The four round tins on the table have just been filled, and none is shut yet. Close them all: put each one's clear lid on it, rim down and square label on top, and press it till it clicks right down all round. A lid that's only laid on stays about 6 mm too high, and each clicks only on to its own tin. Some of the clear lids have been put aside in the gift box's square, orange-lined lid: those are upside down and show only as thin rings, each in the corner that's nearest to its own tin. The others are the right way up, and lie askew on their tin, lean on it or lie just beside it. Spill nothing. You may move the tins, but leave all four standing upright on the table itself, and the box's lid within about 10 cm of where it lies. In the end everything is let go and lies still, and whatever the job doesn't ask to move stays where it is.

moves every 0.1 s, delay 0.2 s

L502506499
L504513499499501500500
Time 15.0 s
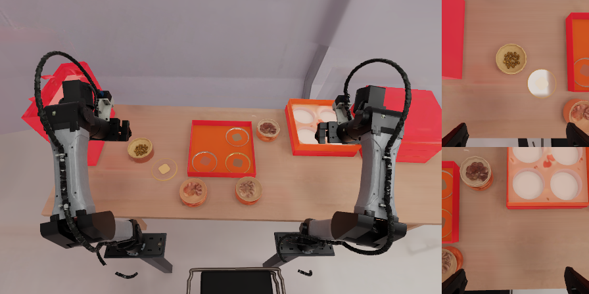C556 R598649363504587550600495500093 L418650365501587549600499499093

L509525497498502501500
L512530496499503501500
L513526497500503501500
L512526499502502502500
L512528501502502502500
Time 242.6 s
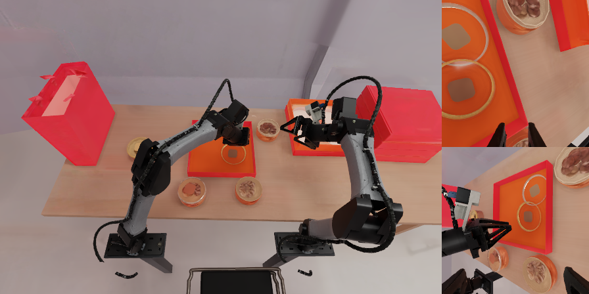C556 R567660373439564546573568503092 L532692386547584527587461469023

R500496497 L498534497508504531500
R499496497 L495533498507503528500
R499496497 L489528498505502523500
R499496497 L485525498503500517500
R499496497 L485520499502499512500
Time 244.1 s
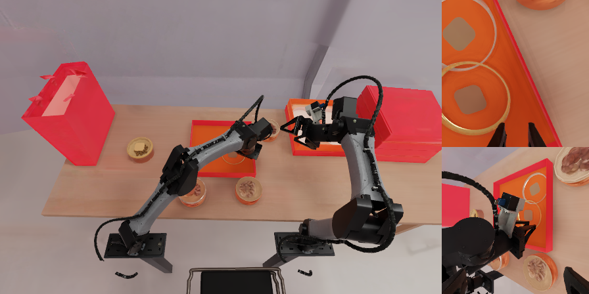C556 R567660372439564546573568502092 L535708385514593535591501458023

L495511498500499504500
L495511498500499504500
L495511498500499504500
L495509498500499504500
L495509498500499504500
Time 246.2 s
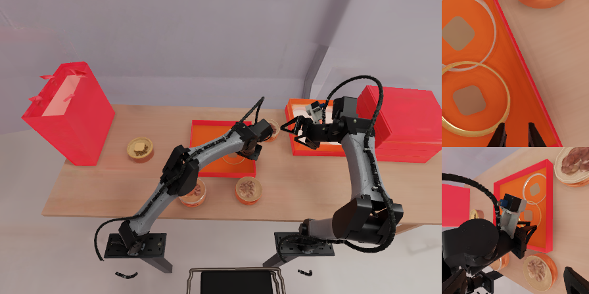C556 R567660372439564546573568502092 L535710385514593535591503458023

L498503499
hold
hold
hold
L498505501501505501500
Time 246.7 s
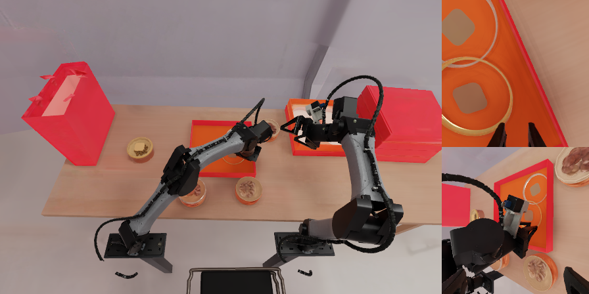C556 R567660372439564546573568503092 L534711385511593534591504459023

L496511501501510501500
L494517501501515502500
L494512502501517500500
L502494505502513496500
L505485508503511493500
L505482509503509492500
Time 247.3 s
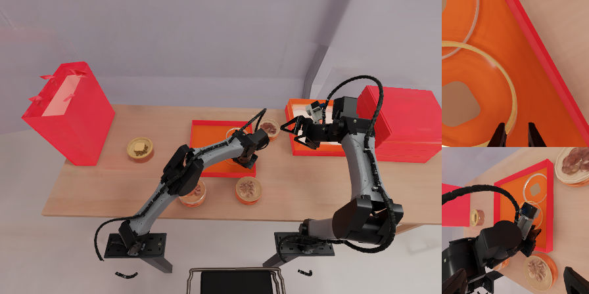C556 R567660372439564546573568503092 L531724382507595529583510446023

L503485507503508493500
L502488507502505494500
L503490507502504494500
L502491506501502495500
L501494506501502495500
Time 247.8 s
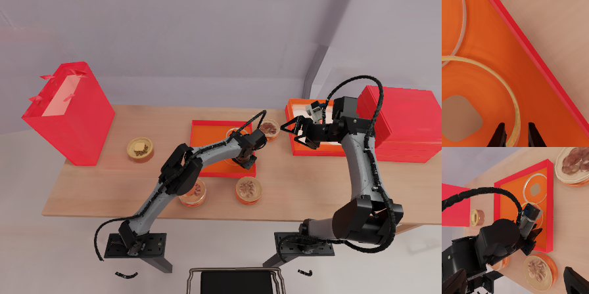C556 R567660372439564546573568503092 L532724383512594531579510440023

L500496506500501495500
L500497505500501496500
L499497505500500496500
L499497505500500496500
L498497504499500497500
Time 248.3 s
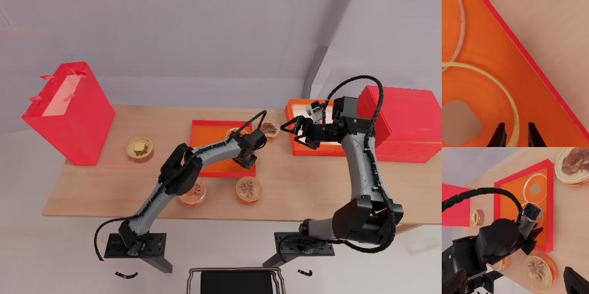C556 R567660372439564546573568503092 L533724384513594532579509439023

L498497504499500497500
L498496504499500497500
L498496504499500497500
L498496504499500497500
L498496504499500497500
L498497504499500497500
L498497504500500497500
L498497503
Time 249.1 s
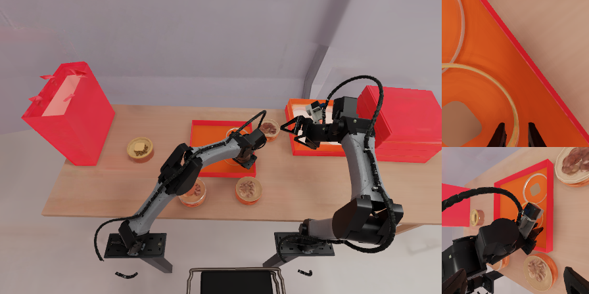C556 R567660372439564546573568503092 L533724384514594531579508439023

L498497502
L498497502
L498497502
L498497502
L498497502
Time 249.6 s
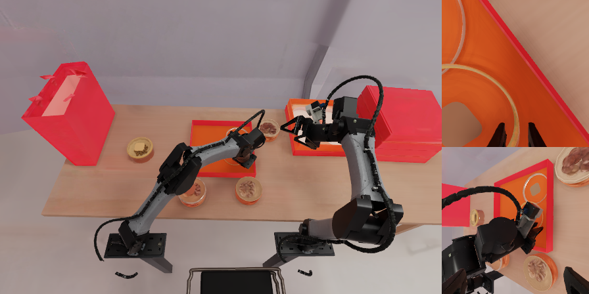C556 R567660372439564546573568503092 L533723384516594531579507439023

L498497502
L498497502
L498498501
L498498500
L499498499
L500498499
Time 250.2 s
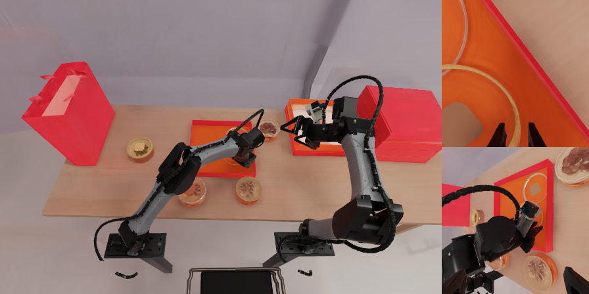C556 R567660372439564546573568503092 L533723385517593532579507439023

L499498499
L499498499
L499498499
L500498499
L500498499
L500498499
L500498499
L501497499
L502496499
L502496499500500500494
L502496499500500500494
L502496499500500500488
L503496498500501500490
L503496498500501500492
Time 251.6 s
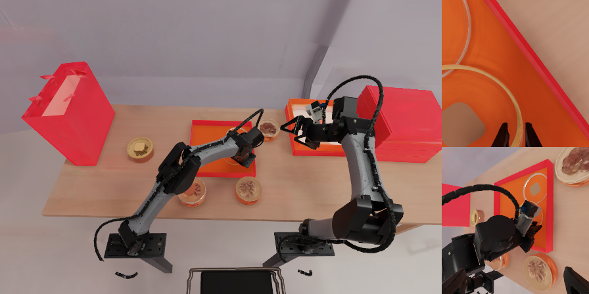C556 R567660372439564546573568503092 L532723385516593532579507439016

L504496499500501500495
L504496499500501500495
L505496499
L505496500
L506496500
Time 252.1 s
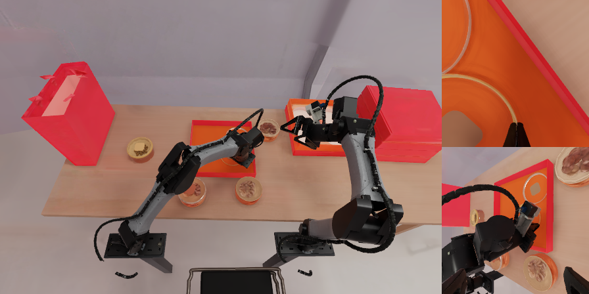C556 R567660372439564546573568503092 L532723385515594531579507439002

L506497500501500499504
L506497500
L506497500
L506497501
L506497500
L506497501
L506497500
L506497500
L506497500
L506497501
L506497501
L506498500
L505500499
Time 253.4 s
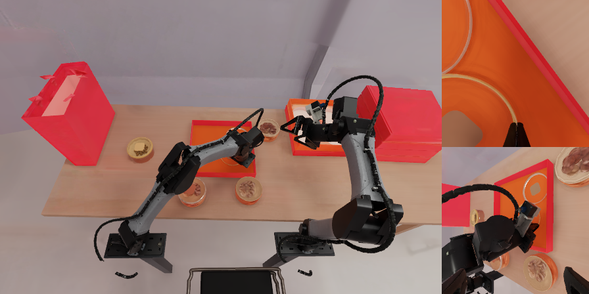C556 R567660372439564546573568503092 L532722385516594531579507439002

L504500499
L504500500
L504500500
L504500499
L504500499
L504500499
L504500499
L504500499
L504500500
L502500501
L501502500
L500504499
L500504499
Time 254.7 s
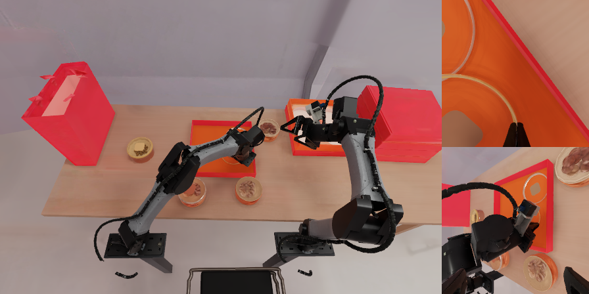C556 R567660372439564546573568503092 L533721386516593532579507439002

L499500500
L498496501
L495486503
L493476505
L491467505
L487461507
L485457508499500498500
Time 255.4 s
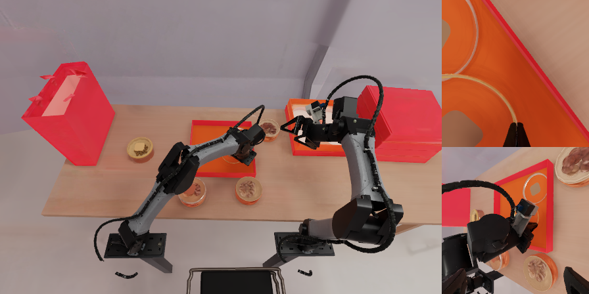C556 R567660372439564546573568503092 L532718386516594532579507439002

L484454507498500496500
L486454504495499492500
L487457501493499490500
L489461498490498487500
L490464497488496485500
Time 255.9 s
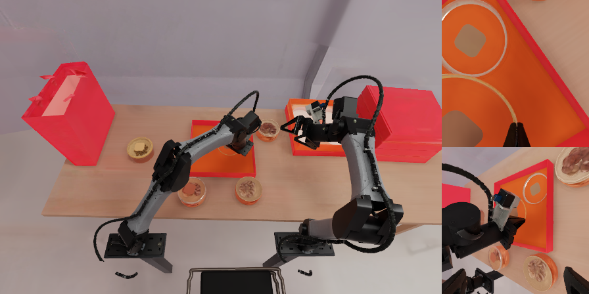C556 R567660372439564546573568503092 L527707390518594530581503441002

L491466496486495482500
L492466495485494479500
L493466494484493477500
L494468492483493476500
L496471492482493476500
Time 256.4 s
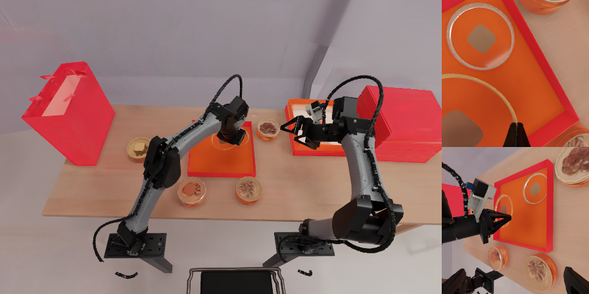C556 R567660372439564546573568503092 L521696391534592519584479450002

L498473493482493475500
L498472493483493475500
L498470494483493474500
L499466495484494474500
L500464496484494473500
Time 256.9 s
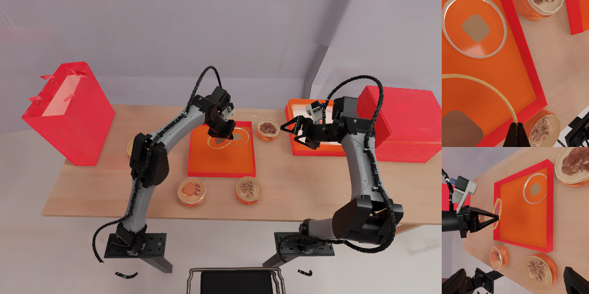C556 R567660372439564546573568503092 L517690390555584506580450468002

L499465495484494473500
L498465494484494473500
R494502499501500503500 L498464495484494473500
R489504498502501505500 L498462496485494473500
R475509495504502512500 L498462496486494473500
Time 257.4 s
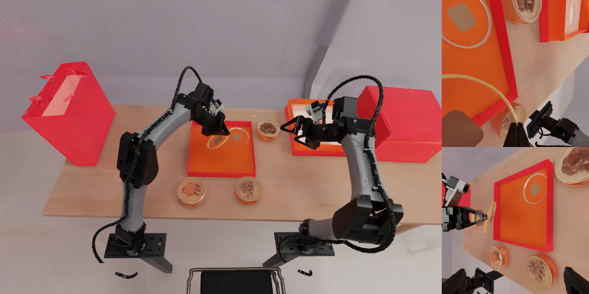C556 R567659372439564546573568503092 L514683390573569501568428487002

R464513493505502517500 L497462496486495473500
R467509496505501515500 L499467497490497478500
R466505501508503517500 L499466498491497479500
R464504505510504519500 L498467497491497479500
R465506502508503518500 L497470496492498481500
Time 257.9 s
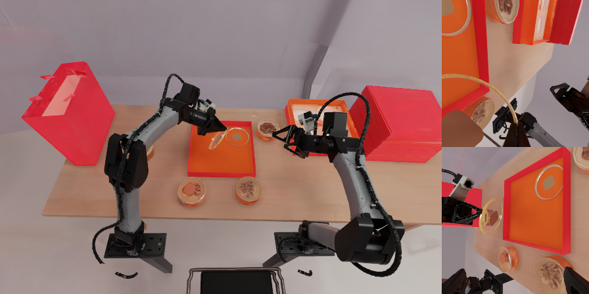C556 R558665368432554550564577504092 L512676390587549500548413508002

R465501504509504519500 L496467498492497480500
R465498507511506520500 L495465499492497479500
R469500505510506518500 L495468497493498481500
R469499506510508519500 L494466497493498480500
R468495508512510521500 L494464497493497479500
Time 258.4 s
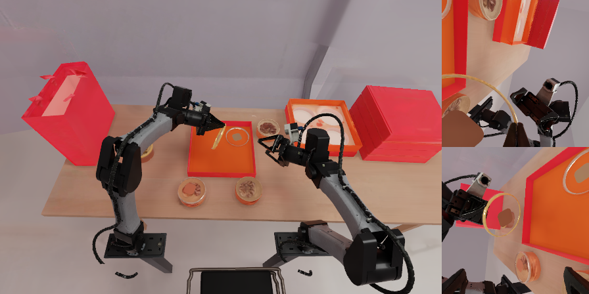C556 R542673364422534552545589509092 L510670390595530503529408525002

R471495506512509519500 L494467496494498481500
R471496507511510520500 L495469497496499483500
R471492508513511522500 L496471497498499484500
R475492506512510520500 L496476494499500487500
R478489506511510518500 L498482493501501491500
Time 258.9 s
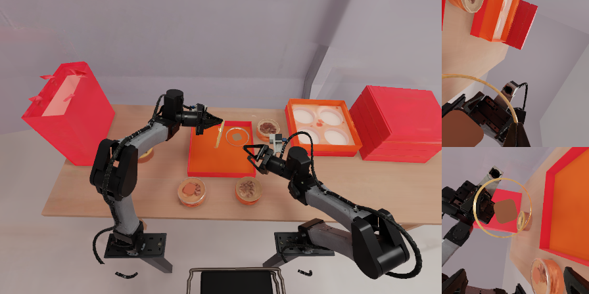C556 R527678362419515557527595515092 L509665391599513508509408538002

R483479509512510517500 L500486493503502493500
R482480507511508515500 L501491492504502495500
R490485506507507511500 L501495491504503496500
R492484507506507509500 L500496492503502497500
R492483508505506507500 L499496493503502498500
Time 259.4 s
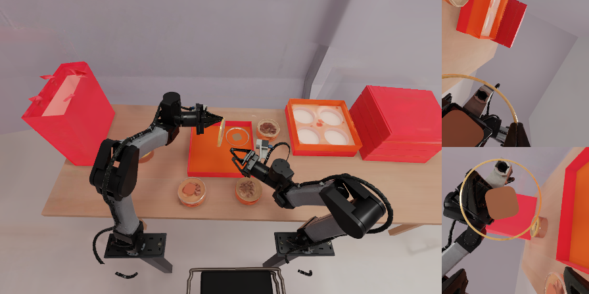C556 R517681363420501560516597519092 L509663391599507509503408539002

R490489508503504505500 L499497493503502498500
R491495507501504503500 L499497494503502499500
R492498506500503503500 L499497494503502499500
R491499505500503502500 L499497494503502499500
R491499505500503502500 L499497494503502499500
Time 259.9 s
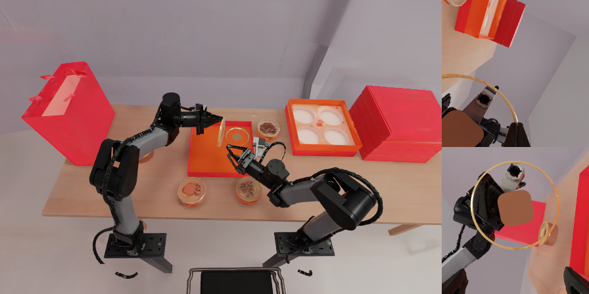C556 R512677364422494562512596524092 L509663391599506509502408539002

R492499504500503502500 L499497494503502499500
R495500504500503502500 L499497494503502499500
R498501503500503501500 L499497494503502499500
R499500502 L499497494503502499500
L500497494503502499500
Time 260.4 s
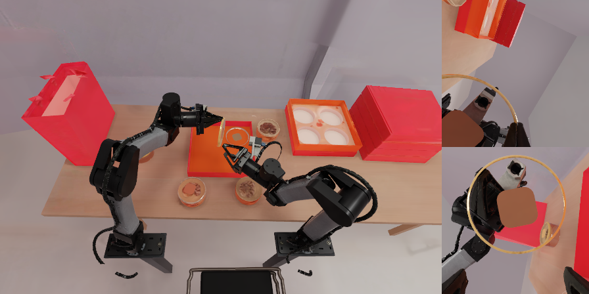C556 R510677365422494563512597523092 L509663391599506509502408539002

L500495495503502499500
L500495497503501499500
L500496498
L500497498
L500498498
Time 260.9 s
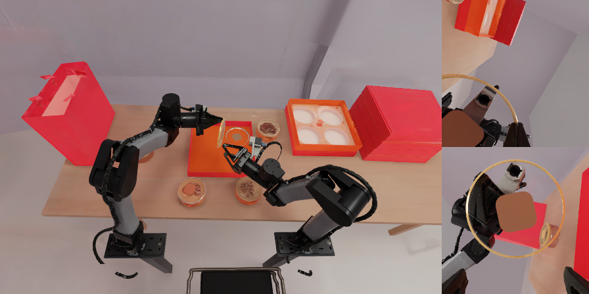C556 R510677365423494563512597523092 L509663390600506508502407538002

L500498498
L500497498
L500497498
L500497498
L500497498
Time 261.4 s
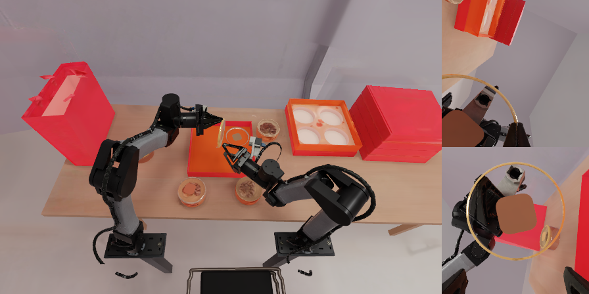C556 R510677366424493565511597523092 L509663390600505508502407537002

L500498499
L500498499
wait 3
R494500502499499500500
R489500504
R485500506498498501500
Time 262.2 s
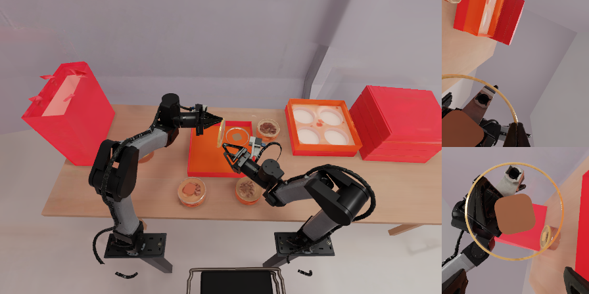C556 R509677366424493565511597524092 L509662389600505508502407537002

R485502507
R491504505
R493503505
R494504506497501499500
R495505506497501498500
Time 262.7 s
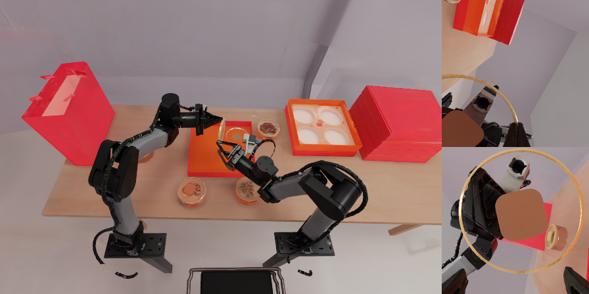C556 R504675367422491562509597524092 L509662389600505508502407536002

R498505508497501498500
R501506508497501498500
R501506508498501498500
R503506509
R503505510
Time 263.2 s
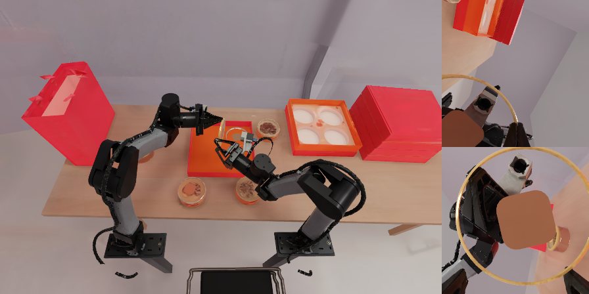C556 R502674369422491562508597524092 L509662389600505508502407536002

R504505509
R504505507
R504505505
R504505504
R504505504
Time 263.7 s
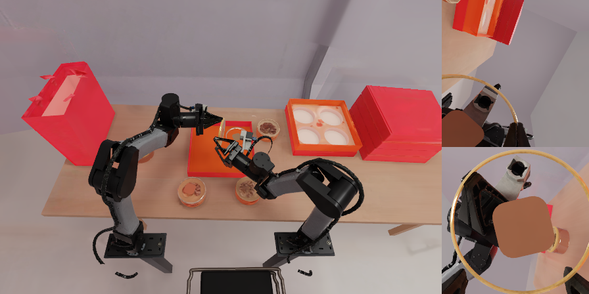C556 R501674370423492563509597523092 L509662389600505508502407536002

R504505504
R504505504
R504505504
R503504504
R502503503
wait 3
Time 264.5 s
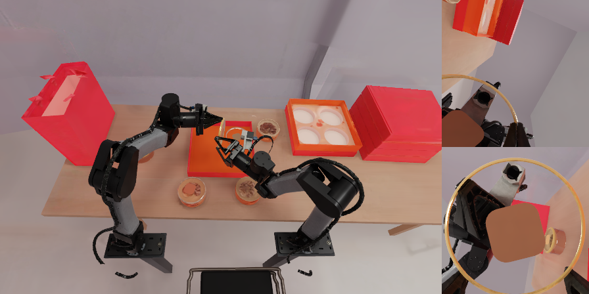C556 R503675372423494563510597522092 L509662389600505508502407536002

hold
R500499502
R501499503
R501499503
R501500502
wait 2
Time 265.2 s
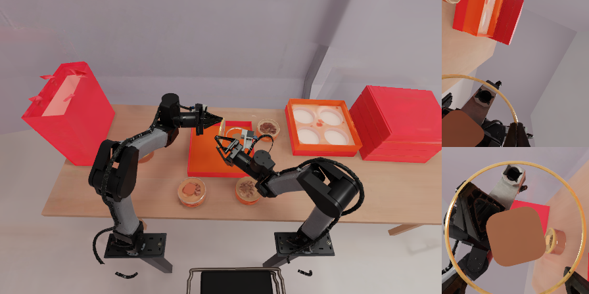C556 R503675372423494563510597522092 L509662389600505508502407536002

R500500501500500500495
R500500500500500500495
R500500500500500500495
R501499501500500501495
R501499501500501501495
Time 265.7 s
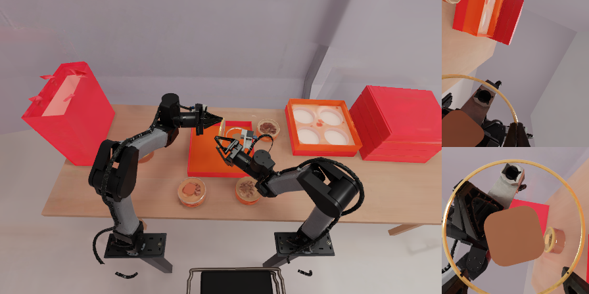C556 R502675372422494563510597522088 L509662389600505508502407536002

R501499502500501501495
R502498502500501501495
R502498502500501501495
R502498502500501501495
R502498502500502501508
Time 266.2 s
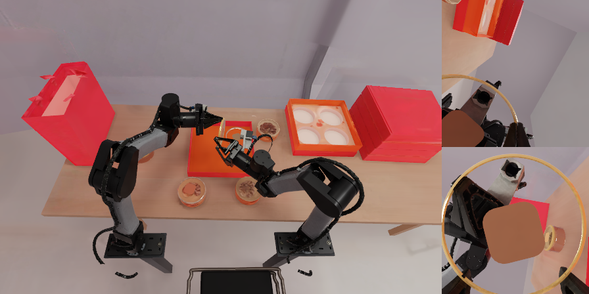C556 R502676372421495561510597522083 L509662389600505508502407536002

R502498502
R502498503
R502498503
R502498502
R502498502
R502498503
R502498503
R502498503
R502498503
R502498503
R502498502
R502498502
R502498502
R502498503
R502498502
R502498502
R502498502
R502498502
R502498502
R502498502
R502498502
R502498502
R502498502
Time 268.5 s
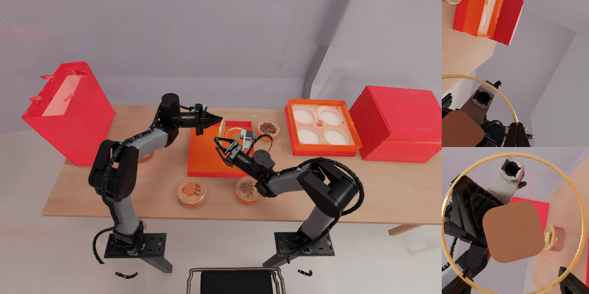C556 R502676372421495561510597522082 L509662389600505508502407536002

R502498502
R502498502
R502498502
R502498502
R502498502
R502498502501501501504
R502498502
R502498502
R502498502
R502498502
R502498502
R502498502
R502498502
